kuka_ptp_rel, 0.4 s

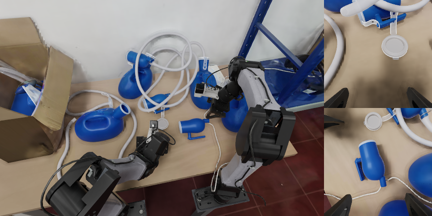R joints -18 93 83 -77 -23 -85, 305 -226 165, 17 37 -91, 92 -38 1, 81. L joints -49 80 22 14 -29 -22, 273 23 42, 78 -14 -61, -22 -97 -6, 86. Camera -117 56 793, 59 -11 -80, -19 -98 0

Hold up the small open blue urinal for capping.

R: PTP_REL {A1 6.70, A2 0.73, A3 -12.48, A4 14.32, A5 -0.22, A6 2.63}
R: GRIP(79.7)
L: PTP_REL {A1 0.17, A2 -0.12, A3 -0.18, A4 0.23, A5 0.42, A6 0.20}
L: GRIP(85.7)
